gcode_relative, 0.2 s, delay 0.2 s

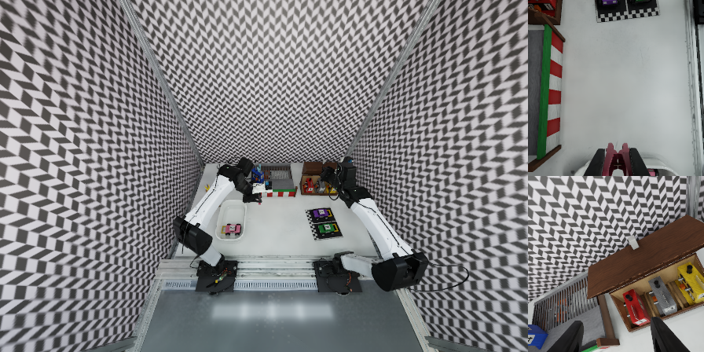R 394 -271 308, 88 -6 -47, -27 -88 -39, 52. L 263 88 256, 0 -53 -85, -100 1 0, 18. Camera -112 59 896, 63 1 -77, 0 -100 -1

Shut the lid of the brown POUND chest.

T1 G91 G1 X11.4 Y-6.5 Z0.2 A6.6 B2.0 C-4.4 S51.8
T2 G91 G1 X0.0 Y0.0 Z0.0 A0.0 B0.0 C0.0 S12.6
